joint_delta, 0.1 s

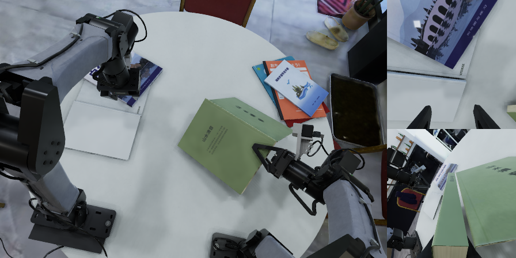R joints -30 73 37 -46 -70 -28, 252 -191 151, 52 79 -33, 35 -55 -76, 22. L joints -5 101 79 -64 5 -17, 335 195 102, 6 -8 -100, 21 -97 9, 54. Camera -6 21 717, 42 -5 -90, 19 -97 15

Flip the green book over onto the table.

R536417444769542675478 L559531512510492660508
